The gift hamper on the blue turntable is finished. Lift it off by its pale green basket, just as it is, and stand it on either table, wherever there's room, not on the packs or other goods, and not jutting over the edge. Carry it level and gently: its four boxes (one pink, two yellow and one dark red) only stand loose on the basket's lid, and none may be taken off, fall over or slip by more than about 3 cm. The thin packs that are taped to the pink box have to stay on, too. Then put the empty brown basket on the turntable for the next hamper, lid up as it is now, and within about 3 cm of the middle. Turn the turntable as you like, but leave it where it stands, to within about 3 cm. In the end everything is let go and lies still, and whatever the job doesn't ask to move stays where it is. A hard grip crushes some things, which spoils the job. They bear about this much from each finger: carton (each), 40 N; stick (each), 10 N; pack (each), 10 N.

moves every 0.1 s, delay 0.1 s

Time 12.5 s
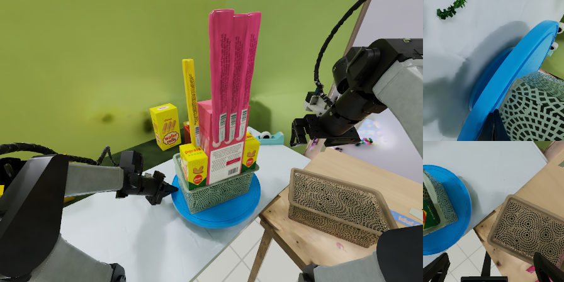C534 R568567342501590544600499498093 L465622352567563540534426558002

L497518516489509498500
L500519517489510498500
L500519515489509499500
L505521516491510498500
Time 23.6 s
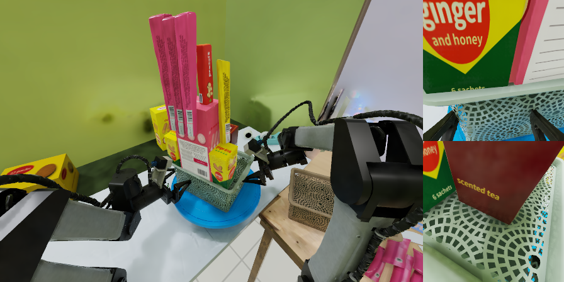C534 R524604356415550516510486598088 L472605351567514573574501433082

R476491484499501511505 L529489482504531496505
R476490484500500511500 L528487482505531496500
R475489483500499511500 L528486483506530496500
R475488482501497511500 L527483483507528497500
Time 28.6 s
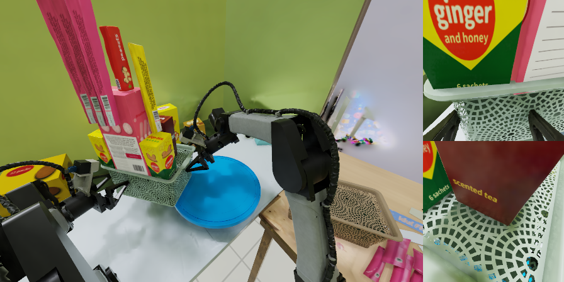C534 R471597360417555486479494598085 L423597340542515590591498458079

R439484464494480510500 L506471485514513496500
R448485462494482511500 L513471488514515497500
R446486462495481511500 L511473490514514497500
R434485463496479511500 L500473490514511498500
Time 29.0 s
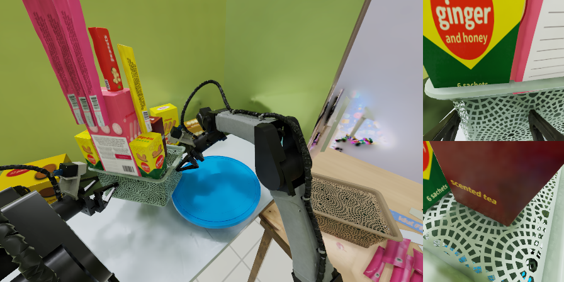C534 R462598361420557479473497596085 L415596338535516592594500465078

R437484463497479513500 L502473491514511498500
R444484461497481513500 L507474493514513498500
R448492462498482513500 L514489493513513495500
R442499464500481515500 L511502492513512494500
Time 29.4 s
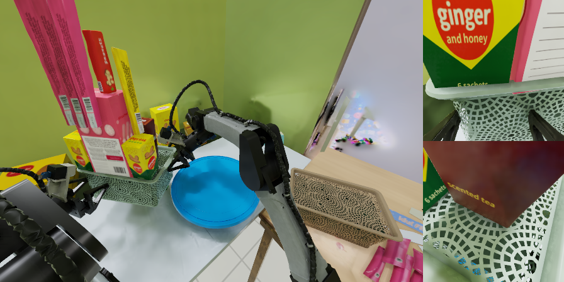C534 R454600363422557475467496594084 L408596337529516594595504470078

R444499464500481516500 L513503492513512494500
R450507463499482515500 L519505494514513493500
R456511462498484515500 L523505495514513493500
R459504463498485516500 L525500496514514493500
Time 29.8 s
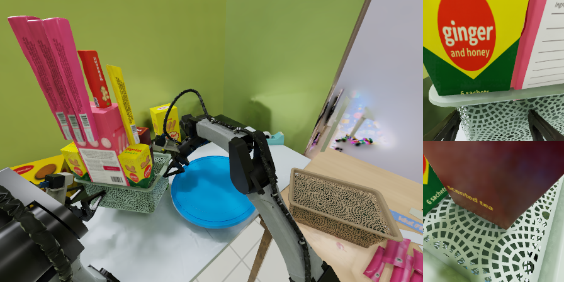C534 R449608362424558472463497593084 L404604335526517595596504473078

R460504462498485516500 L527500496514513492500
R460500462498485517500 L527500497514513491500
R460499463498486517500 L528501497514513490500
R461499462498486517500 L529500497514513489500
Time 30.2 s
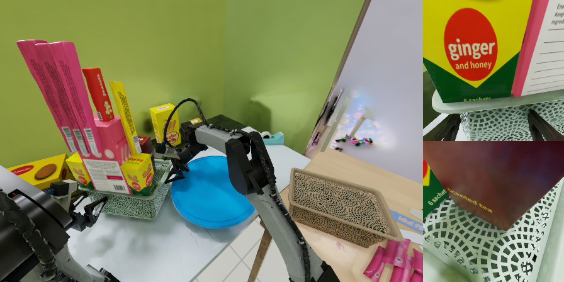C534 R448616362425559471462498593084 L403611335527518595596503472077

R461487464500486518500 L528496497514512490500
R462477465503486519500 L529494497514512490500
R465474467504487518500 L530494497514512490500
R468471468505488517500 L531493497514513490500
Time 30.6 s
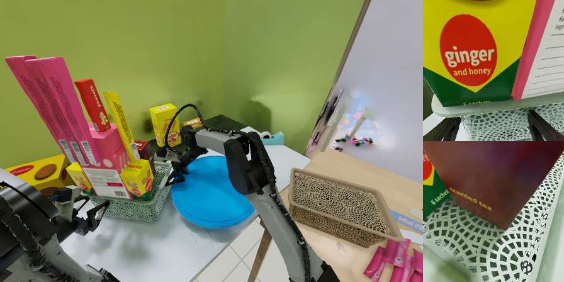C534 R448619362423558471461494592084 L403616335526518595596504473077

R468474467503489515500 L532493497513513488500
R468478467503489515500 L532495496512513487500
R468481465503488514500 L532498496509512486500
R467483465503487513500 L533500495507510485500
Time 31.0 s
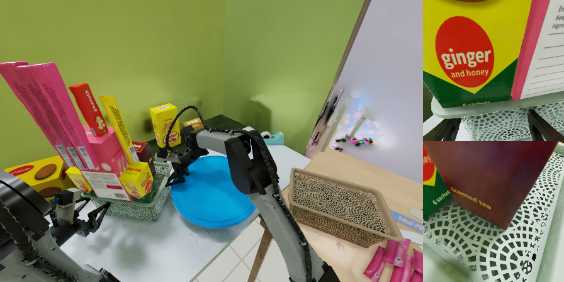C534 R448619362422557473462492592084 L402617335527514595596507472077

R467484465503487513500 L533501495505509484500
R468487465503487512500 L532502495503508484500
R470489466503488511500 L531503495502508484500
R471492466503488510500 L531504495501507484500
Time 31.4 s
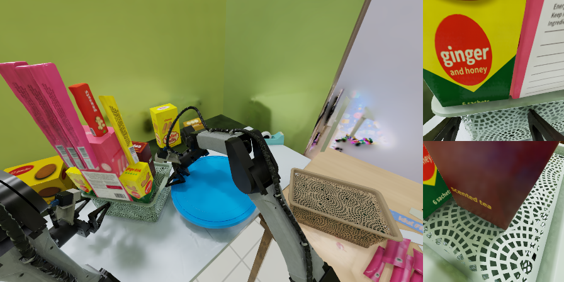C534 R448619362422556474462491592084 L402617335527512596596508472077

R471492466503488509500 L531504495500508484500
R471492466502488509500 L531504495500508484500
R471492466502488509500 L531504495500508484500
R471492466502488509500 L531504495500508484500
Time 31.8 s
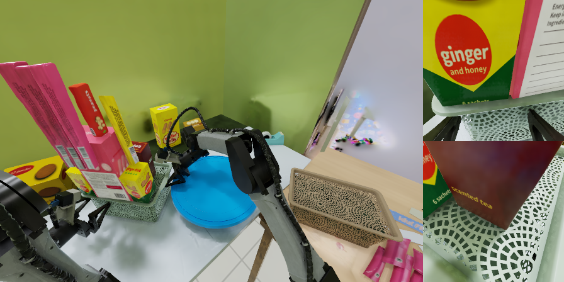C534 R448619362421556474463490592084 L402617335526512596596508473077

R471492466502488509500 L531504495500508484500
R471492466502488509500 L531504495500508484500
R471492466502488508500 L531504495500508484500
R471492466502488508500 L531504495500508484500
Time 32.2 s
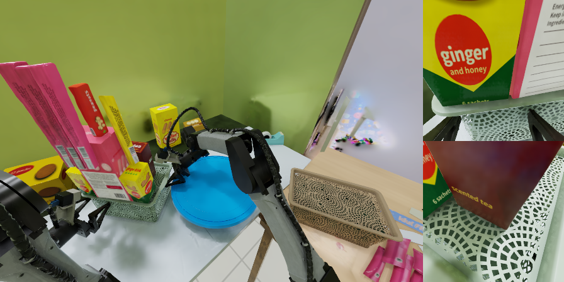C534 R448619362421556474463490592084 L402617335526512596596508473077

R471492466502488508500 L531504495500508484500
R473493470502489507500 L528504496499506484500
R476494475503490506500 L524503496497505484500
R484497486504493504500 L516503497496502487500
R491499497505496502500 L509503497496500490500
R500501502505497500500 L500503495497497492500
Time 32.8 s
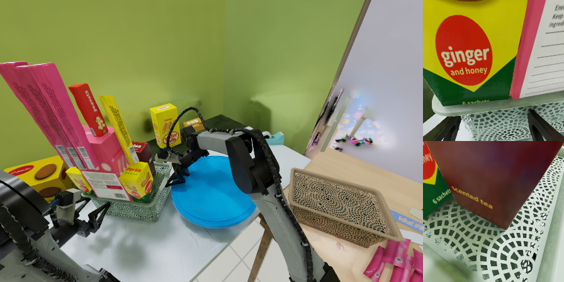C534 R448619362421556474463490592084 L402617335525514596596507473077

R508504506504497499500 L492504493497494494500
R514502509503498499500 L486505488497491495500
R519501513 L482505484496488497514
R523498512499502499500 L491506481495490501500
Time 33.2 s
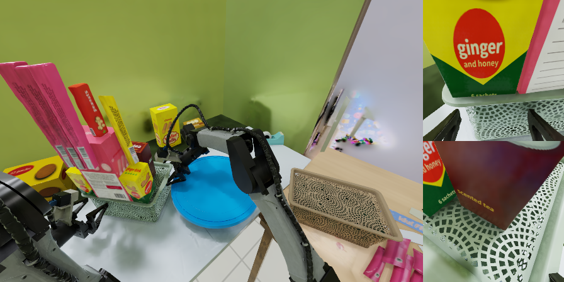C534 R449616362423558474460486590083 L399618333519516597598505480083

R529494515497506499500 L503508481493493504494
R535490513495509498500 L513509481491496507486
R539481510494510498500 L518510480490498508492
R533477507495508499500 L518511482490498506500
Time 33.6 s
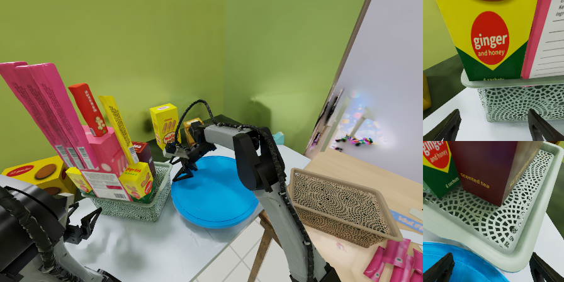C534 R459614366422558476465492593083 L398617328510524597598517486077

R534475505495509500500 L520512483490500506500
R536479503494509499500 L520511483489501506500
R541481502492510498500 L521510482488501507500
R544481504493511498500 L521507482488502507500
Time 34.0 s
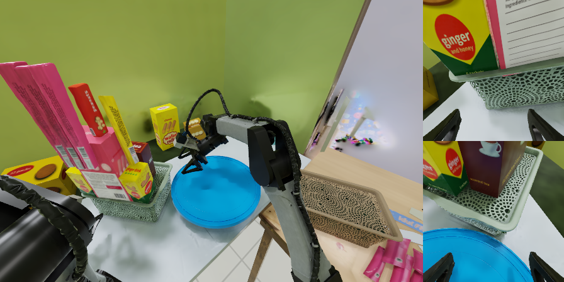C534 R467606367421558480472495596083 L401617324506533594595527484077

R546483502492512498500 L521504483488503508500
R545485500492512498500 L520503484488504507500
R544486499492512498500 L521502484487505506500
R544488498492512498500 L521501484487506505500
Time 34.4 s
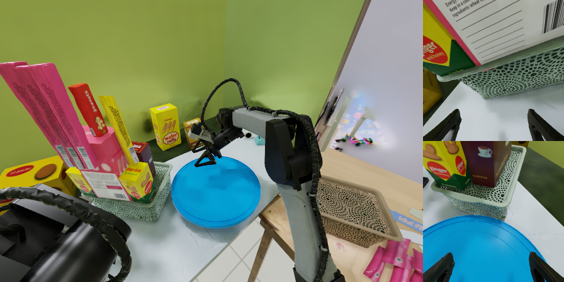C534 R481599368420558486484502599083 L405617320503544590589540477077

R543490497492512498500 L522501484487506504500
R545491496492512498500 L524499484486507503500
R545492495492512498500 L526498483485507502500
R544493494492512498500 L527497484485508501500
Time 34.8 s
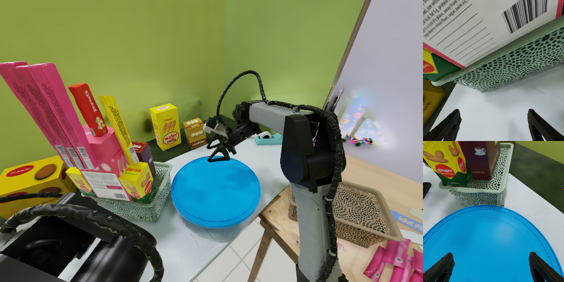C534 R495594368419558492496508600083 L408614316502555583581548466077

R545494493492513499500 L530497483484508498500
R545494492493513499500 L533496483483508496500
R544495492493513499500 L533495482483507495500
R544495492493513499500 L535493482483506493500
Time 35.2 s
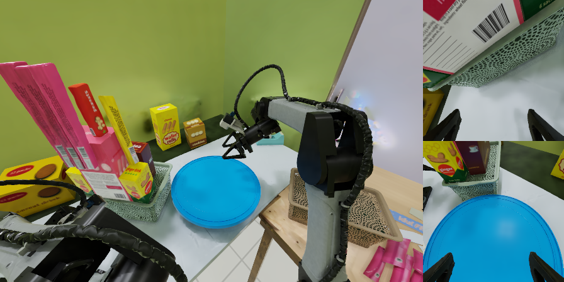C534 R509591367419559500510514599083 L414611312503567574574548453077

R544496491493513499500 L537491481482505491500
R544497491493513499500 L537490482482504489500
R544498490494514498500 L540489483482502487500
R545498489495514498500 L542489485482499485500
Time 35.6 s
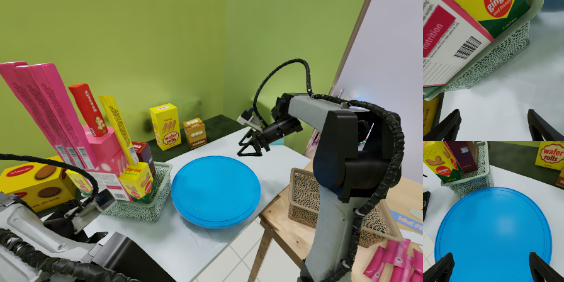C534 R523587366420559509524519595083 L422605309508577563568542440077

R543499488495514498500 L542489486483497484500
R545499489495514498500 L542491489484496482500
R545501488495514498500 L541494491486495482500
R544502488495514498500 L540495493487494482500
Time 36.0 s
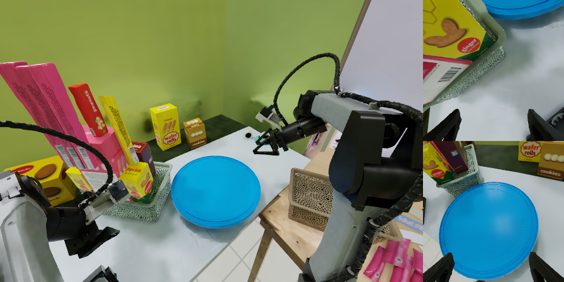C534 R537583363422559520539521590083 L434601307518583552566529431077

R544503487495514497500 L538496495489494483500
R545502486496514497500 L537497498490494484500
R544503485496514496500 L534498500492495485500
R545504484496514496500 L535498505494496485500
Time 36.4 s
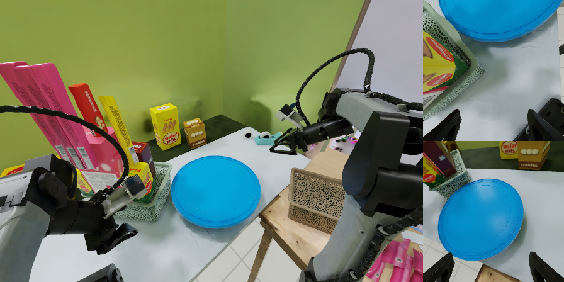C534 R552581361426559531553523581083 L447599306532584544564515425077

R544504483496514496500 L535498509497496485500
R543504483496514497500 L537499511498498485500
R543505483496514497500 L538500513499498485500
R543506483496514497500 L540500516499499485500
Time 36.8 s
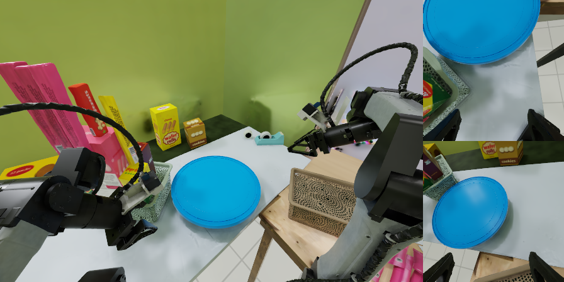C534 R566579357433561543566524571083 L460597307544580541559508420077

R544507483496514497500 L542500518501500485500
R544509483496514497500 L543500519502500486500
R545510483496514497500 L543501519502501487500
R545511483496514497500 L544501519503502487500
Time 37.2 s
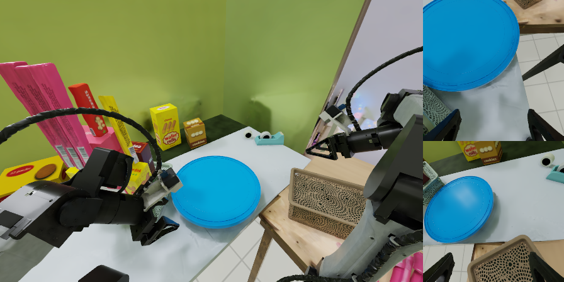C534 R581579352442562553578525557083 L475597310559572537550502414077

R545513483496513498500 L544503519503501488500
R546516483495513499500 L545504518503501488500
R546519484495513500500 L545503518504500488500
R546524484494512501500 L543502518505499488500
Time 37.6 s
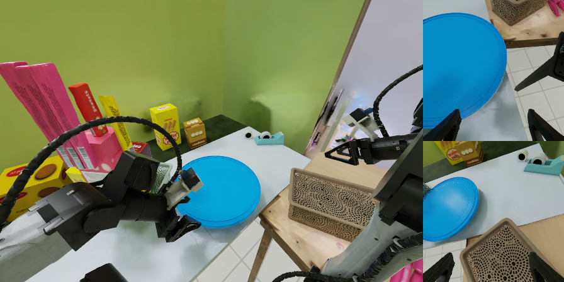C534 R593579347450562560586525545083 L487599311567566533544500410077

R547528484493512502500 L542501518506498489500
R547528485493512502500 L541499518507498489500
R546530484493511502500 L539497517507497489500
R545531482494511503500 L537497516508497489500
